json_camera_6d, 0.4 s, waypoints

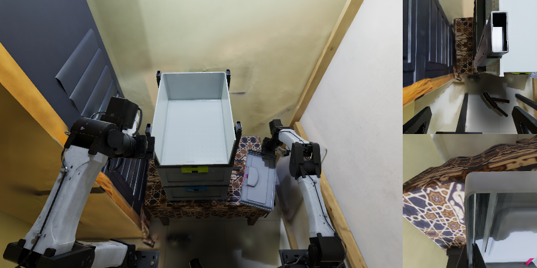R 353 110 1187, -20 48 86, -25 82 -51, 6. L -207 52 659, -1 20 98, 100 -1 1, 95. Camera 1103, -1 -62 -78
{"right": {"position": [0.353, 0.110, 1.187], "rotation": [0.949, 0.313, 0.042, -0.248, 0.821, -0.514], "gripper": 0.006}, "left": {"position": [-0.207, 0.052, 0.659], "rotation": [-0.008, -0.979, 0.203, 1.000, -0.005, 0.011], "gripper": 0.095}}

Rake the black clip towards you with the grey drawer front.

{"right": {"position": [0.354, 0.170, 1.222], "rotation": [0.944, 0.330, 0.006, -0.258, 0.751, -0.607], "gripper": 0.000}, "left": {"position": [-0.207, 0.052, 0.658], "rotation": [-0.008, -0.979, 0.203, 1.000, -0.006, 0.012], "gripper": 0.095}}
